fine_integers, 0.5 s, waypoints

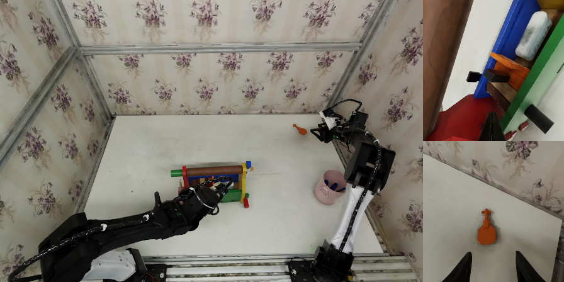R 590 -461 70, 74 43 -51, 53 -84 6, 50. L 251 99 118, 82 -9 -57, -55 -44 -71, 0. Camera -149 59 875, 64 -2 -77, -2 -100 0
58976,-46062,6952,-24366,-7515,-14127,4974,25058,9918,11820,-20648,13511,-11532,0

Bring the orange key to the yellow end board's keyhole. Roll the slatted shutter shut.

58916,-45108,5516,-23867,-7448,-13743,4968,25058,9918,11820,-20648,13511,-11532,0
